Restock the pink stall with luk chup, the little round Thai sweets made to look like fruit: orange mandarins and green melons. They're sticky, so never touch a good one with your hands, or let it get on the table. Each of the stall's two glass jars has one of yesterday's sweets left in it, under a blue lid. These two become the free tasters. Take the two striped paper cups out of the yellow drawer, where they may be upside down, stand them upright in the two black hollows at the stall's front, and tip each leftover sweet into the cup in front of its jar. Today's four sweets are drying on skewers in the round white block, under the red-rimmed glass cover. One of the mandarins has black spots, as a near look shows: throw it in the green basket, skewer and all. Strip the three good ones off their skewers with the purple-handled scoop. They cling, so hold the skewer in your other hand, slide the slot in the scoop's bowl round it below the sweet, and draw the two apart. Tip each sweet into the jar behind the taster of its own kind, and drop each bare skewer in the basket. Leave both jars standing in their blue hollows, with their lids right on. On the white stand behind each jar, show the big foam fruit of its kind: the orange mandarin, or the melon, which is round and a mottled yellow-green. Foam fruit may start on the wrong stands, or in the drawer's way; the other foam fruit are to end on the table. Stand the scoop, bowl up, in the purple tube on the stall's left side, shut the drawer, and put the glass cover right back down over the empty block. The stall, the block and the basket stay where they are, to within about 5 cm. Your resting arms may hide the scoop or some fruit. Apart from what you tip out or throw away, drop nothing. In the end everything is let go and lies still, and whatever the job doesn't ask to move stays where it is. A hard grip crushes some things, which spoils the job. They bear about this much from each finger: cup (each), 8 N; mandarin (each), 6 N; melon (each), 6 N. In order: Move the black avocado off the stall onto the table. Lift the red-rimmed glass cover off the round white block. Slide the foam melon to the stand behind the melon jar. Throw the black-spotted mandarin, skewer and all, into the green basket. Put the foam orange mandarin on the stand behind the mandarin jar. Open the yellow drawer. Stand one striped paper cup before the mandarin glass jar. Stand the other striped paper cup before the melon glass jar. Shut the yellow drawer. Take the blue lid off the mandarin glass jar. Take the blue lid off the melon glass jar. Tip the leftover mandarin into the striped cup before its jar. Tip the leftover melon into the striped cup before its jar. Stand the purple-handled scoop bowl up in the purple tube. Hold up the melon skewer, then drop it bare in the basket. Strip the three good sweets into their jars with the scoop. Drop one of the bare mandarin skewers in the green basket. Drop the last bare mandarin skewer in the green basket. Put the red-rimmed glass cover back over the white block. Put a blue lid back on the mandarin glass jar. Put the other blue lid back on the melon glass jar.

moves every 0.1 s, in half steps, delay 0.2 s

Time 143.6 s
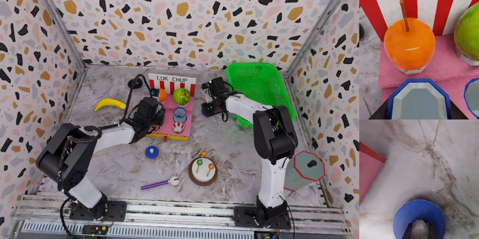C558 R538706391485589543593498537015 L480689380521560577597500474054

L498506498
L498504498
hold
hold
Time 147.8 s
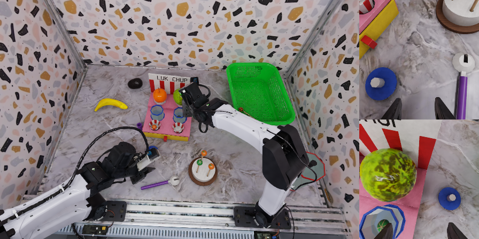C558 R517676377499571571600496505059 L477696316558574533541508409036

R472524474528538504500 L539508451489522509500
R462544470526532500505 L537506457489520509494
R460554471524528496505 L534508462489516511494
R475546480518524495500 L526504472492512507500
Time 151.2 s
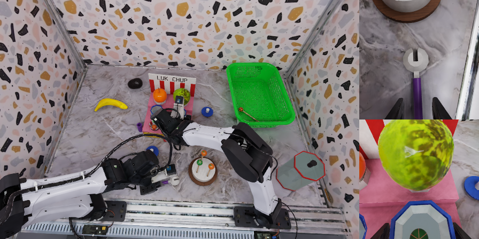C558 R504692377517552584598500481065 L486700303550586510519500402031

R496500498500500500488 L472514498491494551500
R496500498500500500494 L470514498491494553500
R496500498500500500494 L466514498490492555500
R496500498500500500494 L462516495490494557500
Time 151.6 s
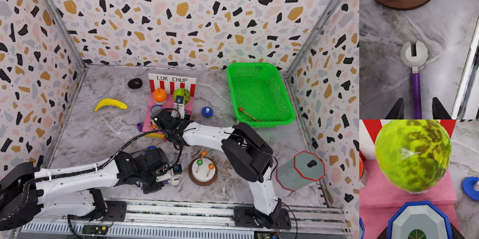C558 R504692377517552584598500480055 L485701302532594506519500402031

R498500500500500500504 L462514495493494545500
L462514495496496530500
L464512494499496520500
L472510498501496514500
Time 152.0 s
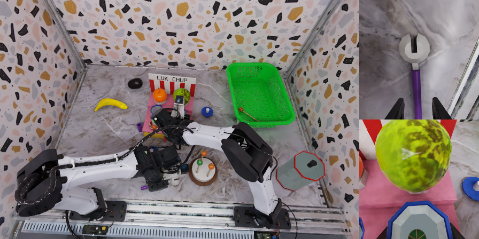C558 R504692377518552583598499480055 L485701302513599501520498402031

L478510499501496512500
L480510499501496510500
L484508499501498508500
L488508499501498508500
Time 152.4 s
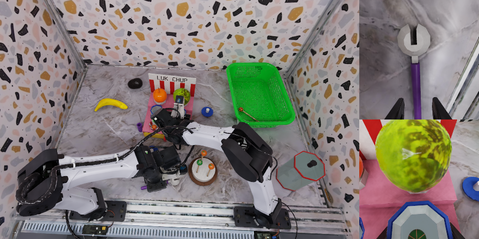C558 R504692377518552583598499480055 L483701302510600501521499402031

L490508499
L494506498
L498502498
L498502498
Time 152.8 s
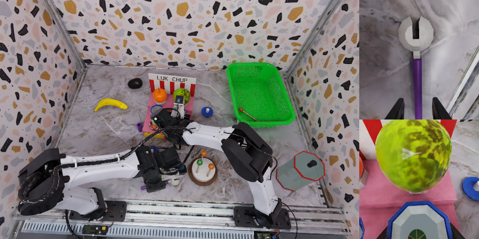C558 R504692377518552583598499480055 L481702302506600501522500403031

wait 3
R504492496498500500500
R508484493496500496500
R509460491496500496500
R511436489494500494500
R509426485492500501500
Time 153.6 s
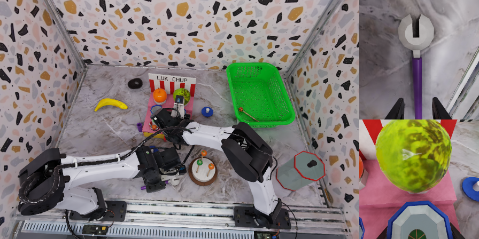C558 R504691377518552583598499480055 L481702302506600501522500403031

R509420479488500507500
R510432467479502515500
R507446455469502520500
R506454445460504525500 L506510502499500508500
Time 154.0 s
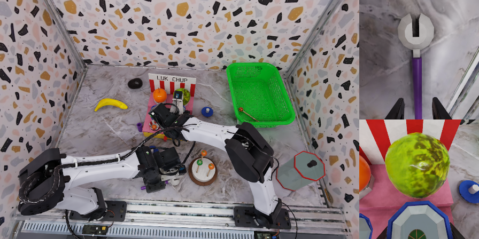C558 R503685377518556581598497480055 L481702302506600501522500403031

R508458437452506527500 L508518503497500520500
R508454437450506529500 L512526505496500524500
R510452437450508531500 L519520509497500520500
R510462435448506532500 L514520507501500510500
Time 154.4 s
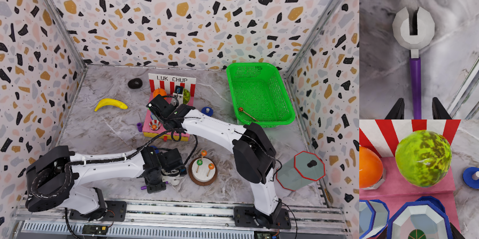C558 R500680372511570570598506479055 L481705301498600499522499402031

R508470433448506532500 L510522505
R504480434448504532500 L508514505
R500486436448504532500 L508508505
R496496438448502534500 L504504504
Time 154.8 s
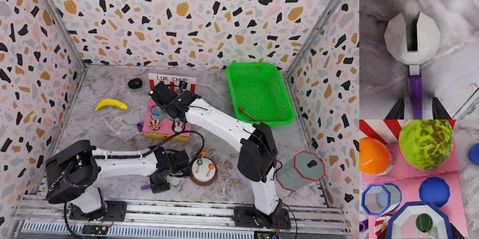C558 R498675368501583556596516475055 L482709302491600497521499402031

R492504440448502534500 L502504502
R492520438446502532500 L502504502
R490526437446502530500
R490532437444500530500 L502502502500498500494
